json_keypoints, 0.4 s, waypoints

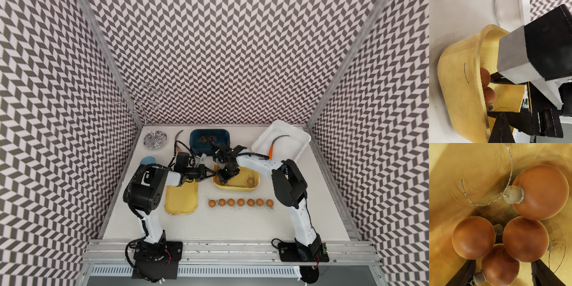R 330 13 33, 3 16 -99, 64 -76 -11, 54. L 336 74 76, 16 -93 -31, -17 -34 92, 0. Camera -111 64 882, 63 1 -78, 1 -100 0
{"right": {"points": [326.4, -6.5, 151.4, 306.3, 41.3, 37.0, 354.0, -14.8, 29.1]}, "left": {"points": [316.2, 186.0, 114.2, 334.1, 70.4, 85.7, 337.5, 77.2, 67.2]}}

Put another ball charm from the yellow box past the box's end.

{"right": {"points": [325.7, -8.7, 146.8, 303.4, 41.0, 33.9, 350.8, -13.4, 24.0]}, "left": {"points": [312.9, 187.5, 107.7, 331.5, 73.0, 75.4, 334.1, 80.4, 57.0]}}
